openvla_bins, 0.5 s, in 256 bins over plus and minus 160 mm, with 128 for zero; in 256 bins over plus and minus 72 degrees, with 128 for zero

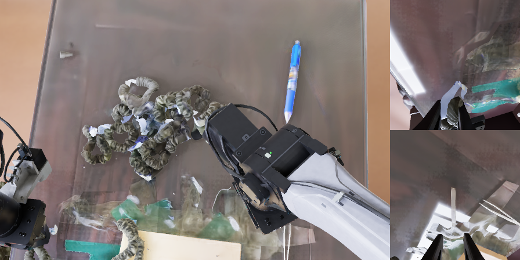R 102 109 788, 5 29 96, 44 85 -28, 27. L -246 166 808, 26 45 85, 95 4 -32, 21. Camera 840, -4 -28 -96

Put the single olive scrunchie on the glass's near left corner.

128 128 128 128 128 128 74 128 127 128 128 128 128 55
